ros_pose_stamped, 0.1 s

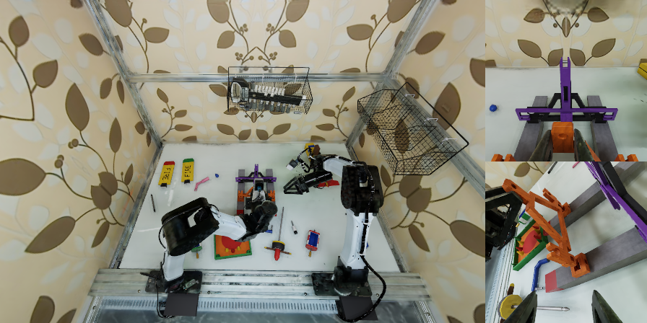R 356 -141 96, -16 89 -42, 75 -17 -64, 48. L 333 -6 147, 99 2 -16, 2 -100 0, 18. Camera -124 31 871, 64 3 -77, 2 -100 -2
right_pose: {position: {x: 0.3559, y: -0.1406, z: 0.0959}, orientation: {x: -0.748, y: -0.389, z: -0.160, w: 0.513}}
right_gripper: {position: 0.0477}
left_pose: {position: {x: 0.3333, y: -0.0064, z: 0.1467}, orientation: {x: -0.763, y: -0.006, z: -0.646, w: 0.006}}
left_gripper: {position: 0.0179}

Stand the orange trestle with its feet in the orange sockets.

right_gripper: {position: 0.0484}
left_pose: {position: {x: 0.3326, y: -0.0070, z: 0.1446}, orientation: {x: -0.764, y: -0.005, z: -0.646, w: 0.006}}
left_gripper: {position: 0.0000}
